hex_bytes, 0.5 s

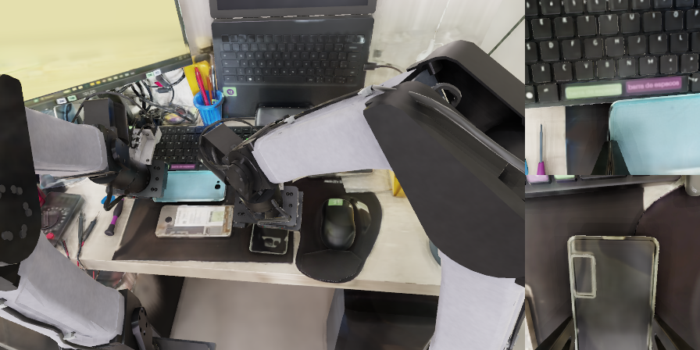R -9 536 347, 9 94 33, 99 -4 -13, 67. L -243 531 426, 5 87 49, 99 0 -11, 2. Camera 561, -4 77 64, 100 5 0

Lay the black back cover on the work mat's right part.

7F47FF8167FC80C7FCB807F38037FA8047F2802FFF
